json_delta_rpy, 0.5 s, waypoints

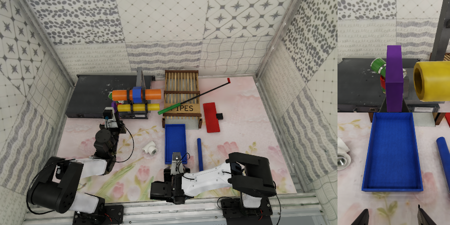R 161 -28 57, 76 -3 -65, -3 -100 1, 61. L 386 231 182, 100 -3 -1, -3 -100 -2, 10. Camera -138 5 928, 57 -1 -82, -5 -100 -2

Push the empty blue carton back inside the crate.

{"right": {"position": {"x": 0.0, "y": -0.1, "z": 0.1}, "grip": 0.68}, "left": {"position": {"x": -3.3, "y": -5.7, "z": -0.8}, "rotation": {"roll": -0.5, "pitch": -0.9, "yaw": 1.5}, "grip": 0.00}}
